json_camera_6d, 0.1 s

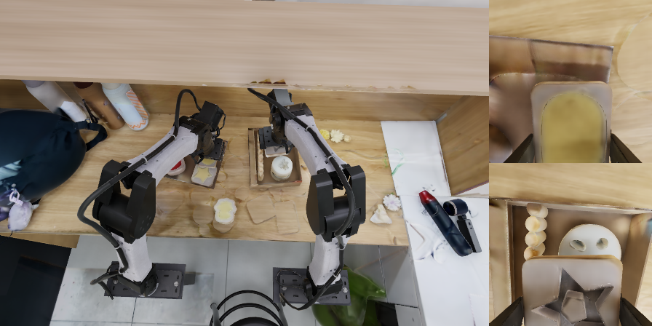R 106 -67 865, -2 18 98, 99 -10 4, 79. L -121 -36 881, 2 17 99, 99 15 -4, 62. Camera 852, 1 -41 -91
{"right": {"position": [0.106, -0.067, 0.865], "rotation": [-0.106, -0.979, 0.174, 0.994, -0.101, 0.038], "gripper": 0.079}, "left": {"position": [-0.121, -0.036, 0.881], "rotation": [0.160, -0.973, 0.163, 0.987, 0.155, -0.045], "gripper": 0.062}}

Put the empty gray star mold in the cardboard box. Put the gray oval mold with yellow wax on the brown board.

{"right": {"position": [0.124, -0.091, 0.886], "rotation": [-0.034, -0.988, 0.149, 0.999, -0.031, 0.024], "gripper": 0.067}, "left": {"position": [-0.109, -0.058, 0.909], "rotation": [0.251, -0.958, 0.136, 0.967, 0.241, -0.089], "gripper": 0.050}}
